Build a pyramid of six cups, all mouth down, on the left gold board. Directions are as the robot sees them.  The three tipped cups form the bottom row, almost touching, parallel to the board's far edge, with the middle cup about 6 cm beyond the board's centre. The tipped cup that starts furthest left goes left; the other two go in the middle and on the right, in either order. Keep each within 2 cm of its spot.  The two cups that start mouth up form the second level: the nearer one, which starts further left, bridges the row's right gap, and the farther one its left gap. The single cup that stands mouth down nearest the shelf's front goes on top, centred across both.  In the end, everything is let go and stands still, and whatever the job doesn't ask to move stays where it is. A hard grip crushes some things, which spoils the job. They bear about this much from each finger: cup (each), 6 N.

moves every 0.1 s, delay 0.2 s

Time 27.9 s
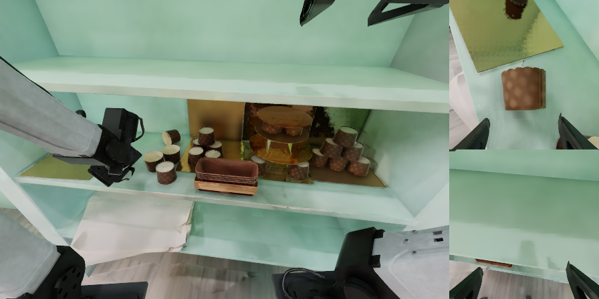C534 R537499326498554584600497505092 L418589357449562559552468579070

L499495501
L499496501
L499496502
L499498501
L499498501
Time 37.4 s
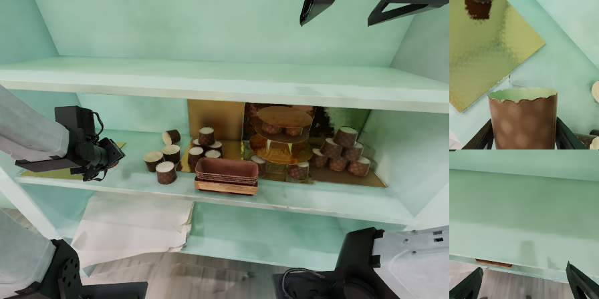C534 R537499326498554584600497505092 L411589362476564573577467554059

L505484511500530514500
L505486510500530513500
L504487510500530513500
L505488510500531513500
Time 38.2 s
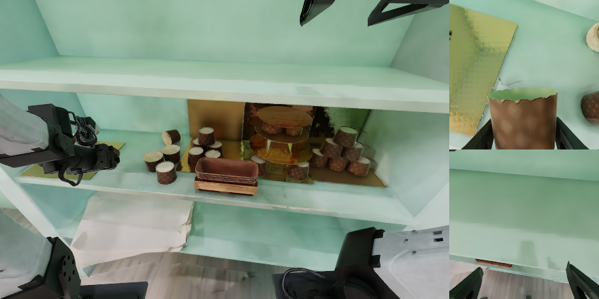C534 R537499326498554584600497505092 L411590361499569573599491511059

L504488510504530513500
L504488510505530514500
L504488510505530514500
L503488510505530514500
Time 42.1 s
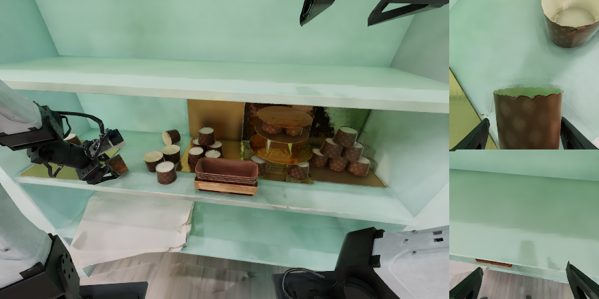C534 R537499326498554584600497505092 L413596360526578557563530429071

L501500500
L499493497501500501500
L497486495
L502491486499500500500
L504496480498500499500
L504501481
L499496487500500500500
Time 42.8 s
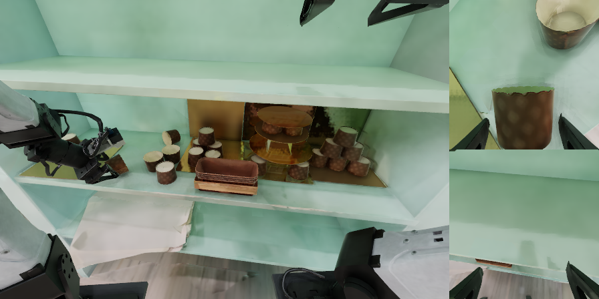C534 R537499326498554584600497505092 L413593359527578557563530429071

L493486496503500501500
L493485495505499502500
L494487495507498502500
L496491493508498501500
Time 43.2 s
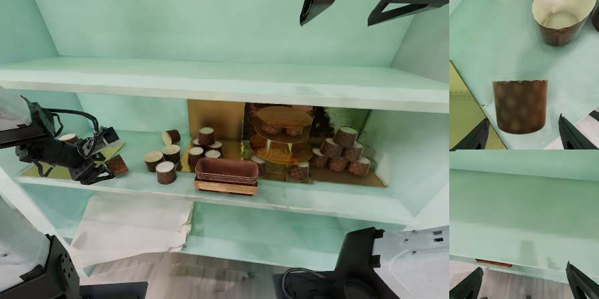C534 R537499326498554584600497505092 L412591356526577558563531429071

L500499489508497500500
L504503486507497499500
L505502486507496499500
L505502488504496498500
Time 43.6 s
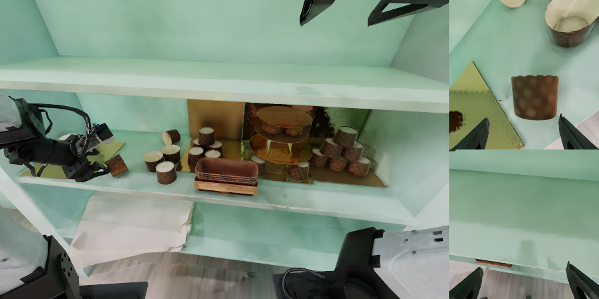C534 R537499326498554584600497505092 L410588356522571567563542435071

L504503490501497497500
L503505492494482481500
L502505493490467465500
L502505493486455452500
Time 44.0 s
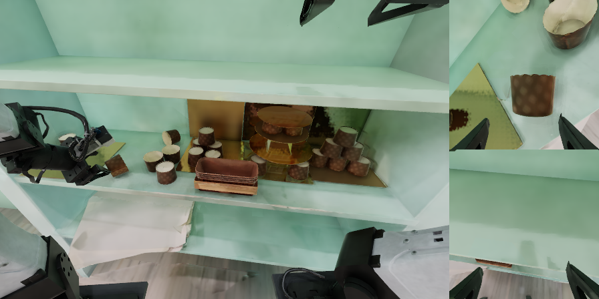C534 R537499326498554584600497505092 L410587355521568570566543439071

L502505493484449446500
L502505492483446443500
L502505493482445441500
L502505493482444441500
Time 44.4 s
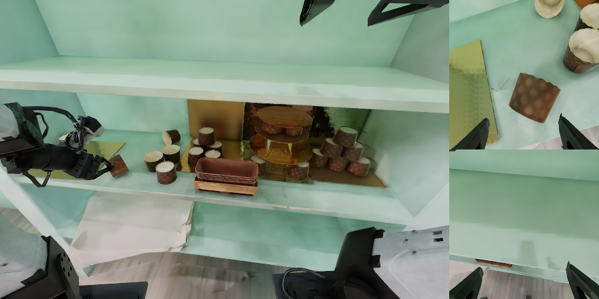C534 R537499326498554584600497505092 L411587356521568571596499473071

L502505493482444440500
L501505493482444440500
L501505493481444440500
L501505493481444440500
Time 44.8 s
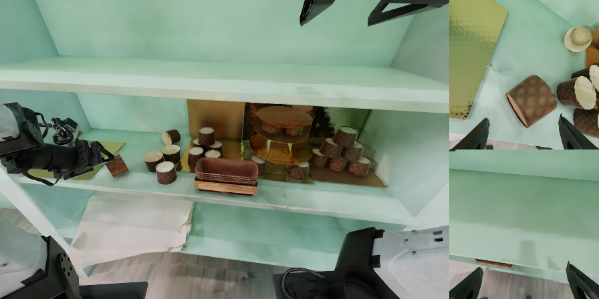C534 R537499326498554584600497505092 L411586356522568570580447526071

L501505494481444441500
L500505494481443441500
L500506494481443440500
L500506494481443440500
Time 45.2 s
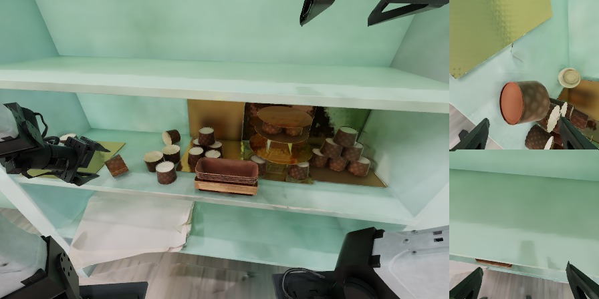C534 R537499326498554584600497505092 L410586356522567570518426565071

L500506493480444440500
L500506493485459457500
L500506494490474473500
L500506494494485486500
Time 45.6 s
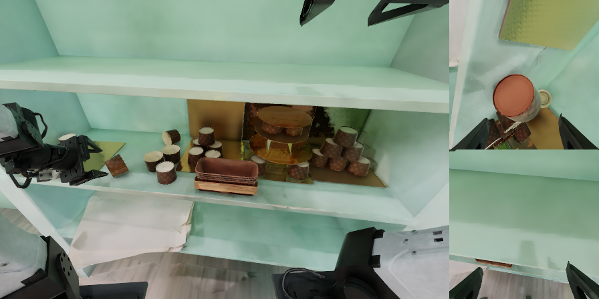C534 R537499326498554584600497505092 L410586356523567571448447567071

L500507494495491492500
L500507493496494495500
L500507494497496497500
L500507494497497498500
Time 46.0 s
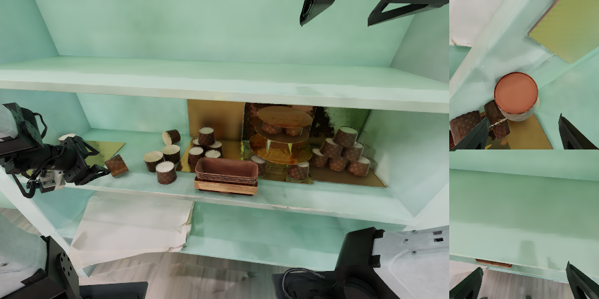C534 R537499326498554584600497505092 L410586356523567571436456563071

L500506495
L499504496
L498502497
L498501498
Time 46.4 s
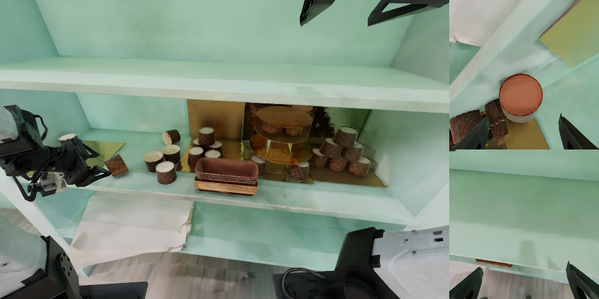C534 R537499326498554584600497505092 L410587355523568570433459562071

hold
hold
hold
hold
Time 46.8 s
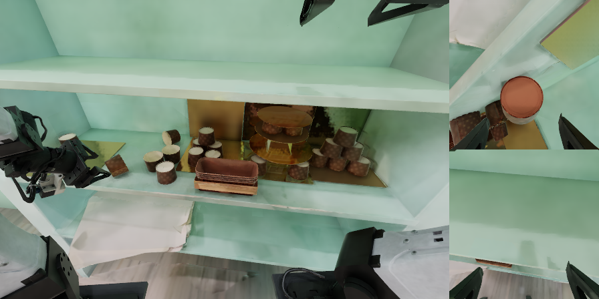C534 R537499326498554584600497505092 L409588354522568569433459562071

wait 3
L501503507495499505500
L501506513490497510500
L499503514491497509500
L495503516492496509500
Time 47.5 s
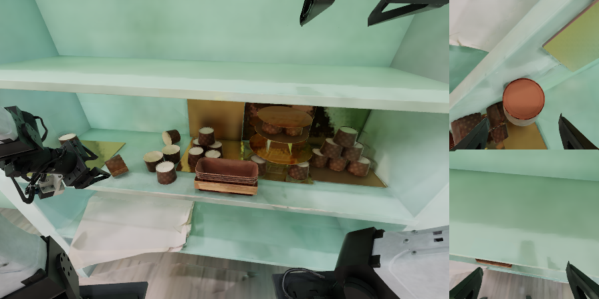C534 R537499326498554584600497505092 L411590354520573566434460564071

L495507513492495507500
L498509511493496505500
L497508511495496504500
L497506512496496503500
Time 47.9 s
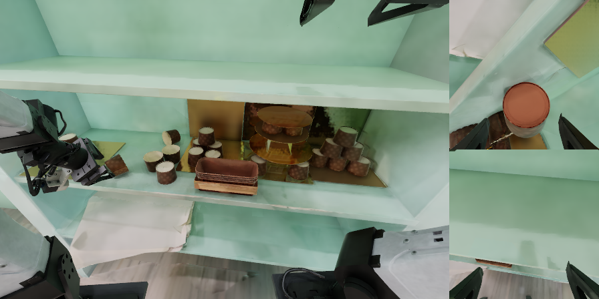C534 R537499326498554584600497505092 L412591356513579560436460566071

L498506513497497503500
L498504512499498502500
L497504513
L498504514
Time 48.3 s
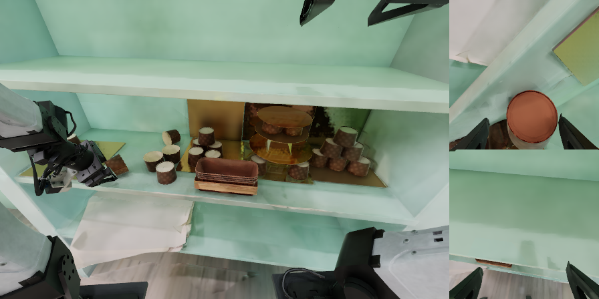C534 R537499326498554584600497505092 L412594356509582556436461567071

L499504514
L499502513500499500493
L498499512501499500493
L498498512
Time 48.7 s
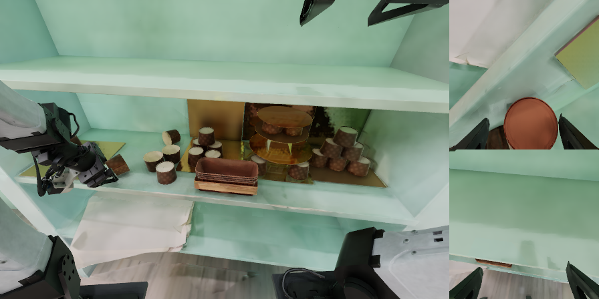C534 R537499326498554584600497505092 L412596357509583556436462567068

L498497512
L498497512
L499498510
L499499506
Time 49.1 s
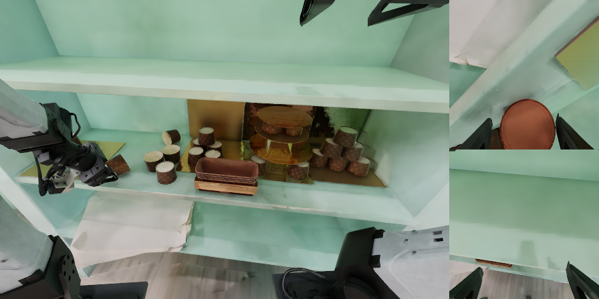C534 R537499326498554584600497505092 L411595359509582556436462566065

L500500502
hold
hold
hold
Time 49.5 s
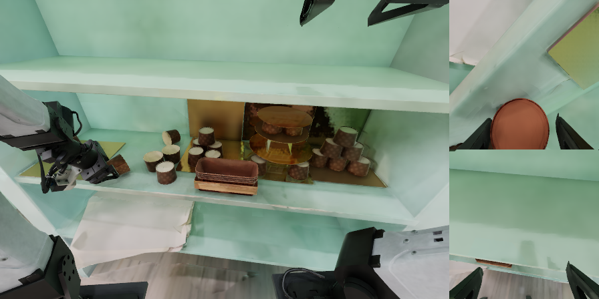C534 R537499326498554584600497505092 L411595360509582557435461566065

L500500501500500500493
L500500501500500500493
hold
hold
hold
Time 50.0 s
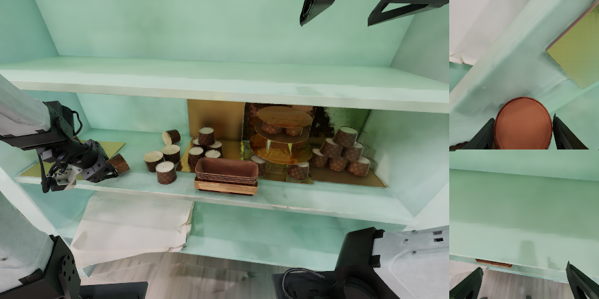C534 R537499326498554584600497505092 L411595360508582557435461566058

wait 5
L500500500500500500505
L500500500500500500505
hold
hold
hold
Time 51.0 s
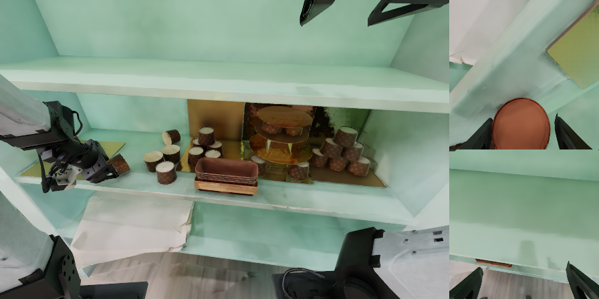C534 R537499326498554584600497505092 L411595360508582557435461566063

hold
L500499500500500500494
L500499500500500500494
hold
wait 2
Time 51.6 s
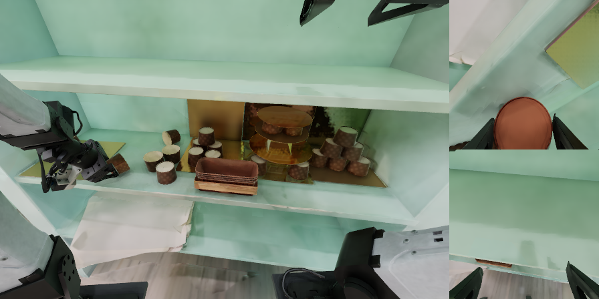C534 R537499326498554584600497505092 L411595360508582557435461566058

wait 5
L501495498503500502500
L502489496506500503500
L503487494509500504500
L505490489509500504500
L505492490510500505500
L503491493512501506500
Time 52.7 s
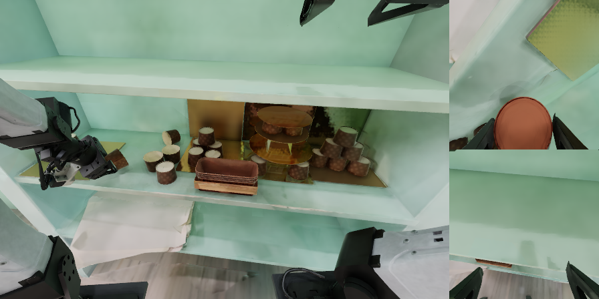C534 R537499326498554584600497505092 L411590361504576565437452561058

L500493495511502508500
L499498496508503510500
L496499497506505513500
L493495498507506517500
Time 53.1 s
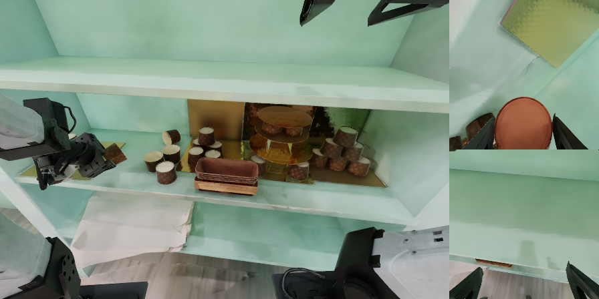C534 R537499326498554584600497505092 L410586362499566575442438553058

L490490503507507521500
L487488506506507522500
L485492506503507523500
L485497505501507524500
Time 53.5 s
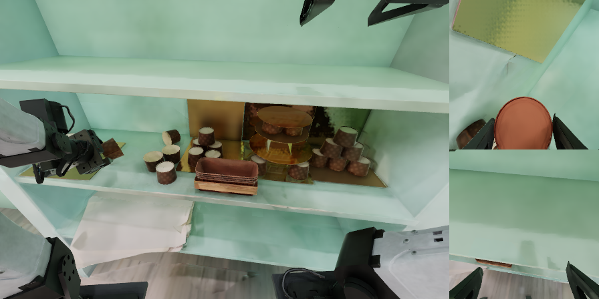C534 R537499326498554584600497505092 L407581366493557582457424549058

L485501505499507524500
L485503505498507524500
L484502506498507524500
L483500508498508525500
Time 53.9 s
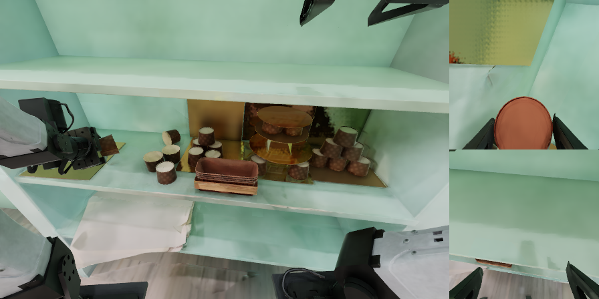C534 R537499326498554584600497505092 L404581368487554583477417550058

L483500509498508525500
L482500508497507525500
L482500508497507525500
L481500507497506525500
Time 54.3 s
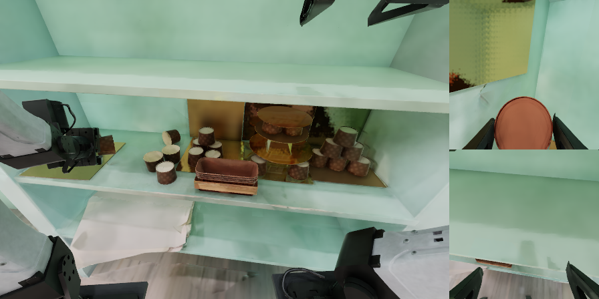C534 R537499326498554584600497505092 L400581371482551584499414552058

L480500508496506525500
L480500507495506525500
L479499507496506525500
L479499507496506526500
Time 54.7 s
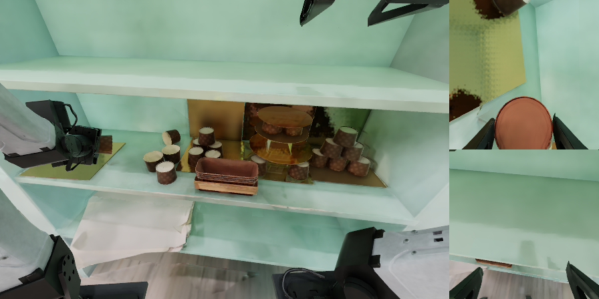C534 R537499326498554584600497505092 L396581375477548584521418553058

L479501507495505525500
L480501507494505525500
L479500507494505525500
L479499507494505525500
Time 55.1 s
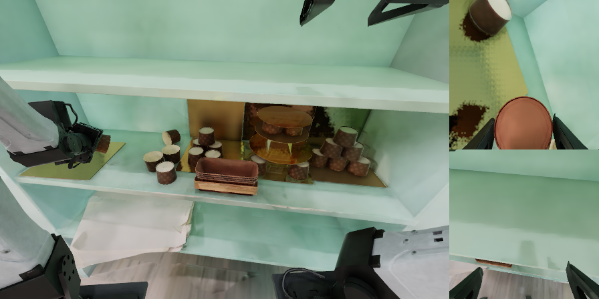C534 R537499326498554584600497505092 L392581378472545585542426553058

L479500507494504525500
L480501507493504525500
L480503507492504525500
L480503507492504525500
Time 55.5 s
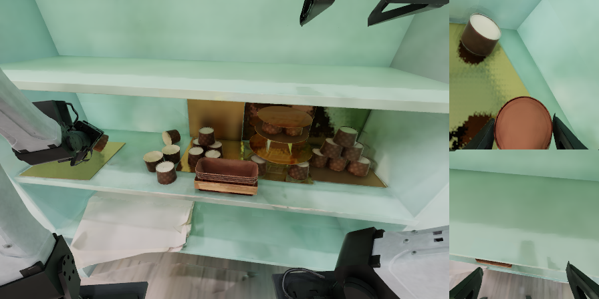C534 R537499326498554584600497505092 L388580382467542585559440553058

L481503506492504525500
L481504505491504525500
L482506504490504524500
L482506504490503524500
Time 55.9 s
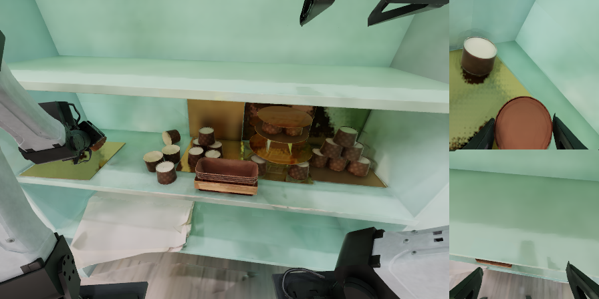C534 R537499326498554584600497505092 L384581385462539584573458553058

L482506503491503523500
L483506502491503521500
L485506501492502518500
L486504501493502516500
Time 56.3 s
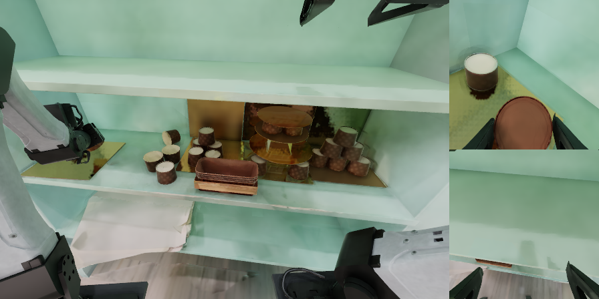C534 R537499326498554584600497505092 L381583388458538583582477552058

L486504502494502515500
L486504502494501515500
L486504501494501513500
L489503499495500510500
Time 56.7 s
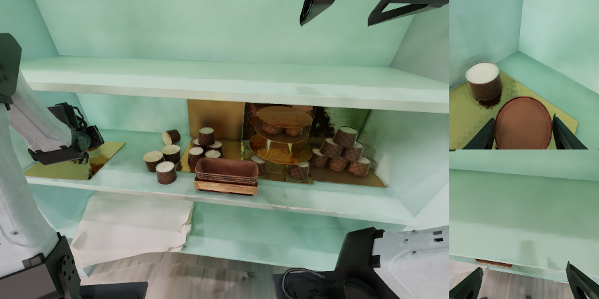C534 R537499326498554584600497505092 L379584389456536582586491550058

L491502498497500507500
L492503497498500504500
L493503497499499503500
L493502497
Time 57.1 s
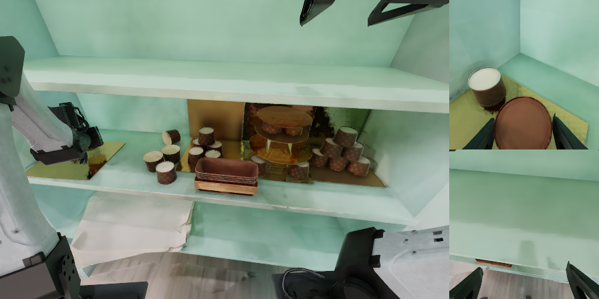C534 R537499326498554584600497505092 L378584390454535582587498550058

L493502497
L494503497
L497502498
hold
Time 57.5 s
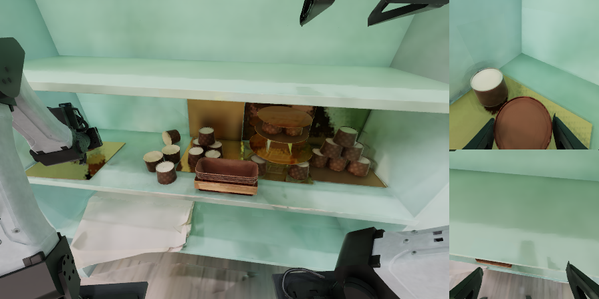C534 R537499326498554584600497505092 L376585389453535581586500550058

hold
hold
hold
L495501508
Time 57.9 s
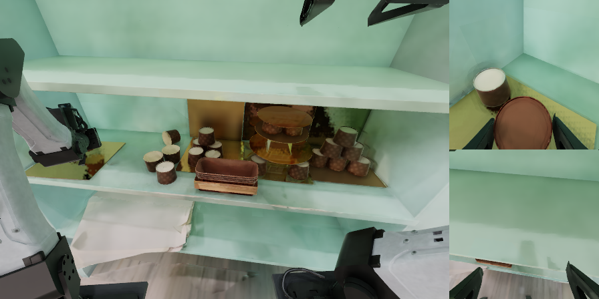C534 R537499326498554584600497505092 L376585389453535581586501550058

L490501516
L490500515
L491505511
L492508509
L494510508498501499500
